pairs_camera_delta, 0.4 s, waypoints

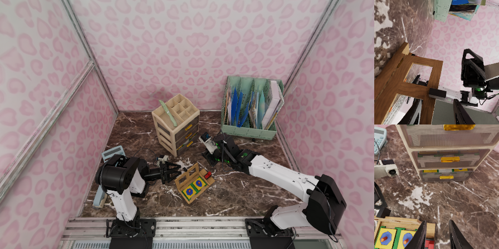R 91 138 810, -50 3 86, 72 -54 44, 33. L -44 228 822, 98 -13 17, -2 -83 -55, 44. Camera 887, -1 -64 -77

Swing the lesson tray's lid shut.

R: position x=+29 y=+75 z=+16 rotation rx=-11.0 ry=+10.7 rz=-3.1 | L: position x=+0 y=+0 z=+0 grip=+1
